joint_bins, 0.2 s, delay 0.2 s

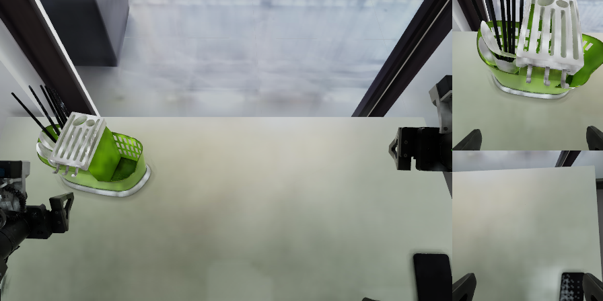R joints -14 77 99 -83 -6 -10, 278 -363 321, 48 -2 -88, -5 -100 0, 94. L joints 19 41 37 -38 21 11, 247 330 189, 77 -12 -63, -7 -99 11, 94. Camera 0 0 848, 47 -4 -88, -2 -100 3

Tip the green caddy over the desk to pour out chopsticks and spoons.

128 128 128 128 128 128 255 123 125 110 156 126 125 255
